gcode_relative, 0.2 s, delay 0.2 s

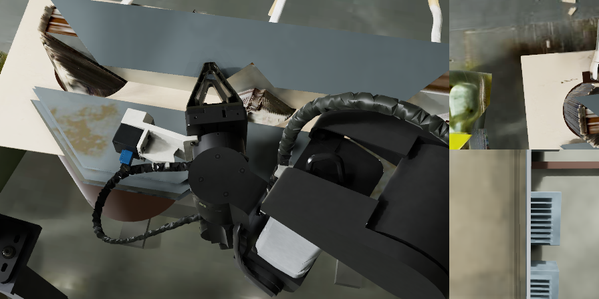R 247 51 96, 93 38 -4, 4 1 100, 23. L 278 354 312, 47 0 -88, 1 -100 0, 93. Camera -96 -66 705, 39 11 -91, 28 -96 0

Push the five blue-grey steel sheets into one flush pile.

T1 G91 G1 X-5.6 Y-7.0 Z5.9 A1.9 B-0.5 C-1.1 S23.9
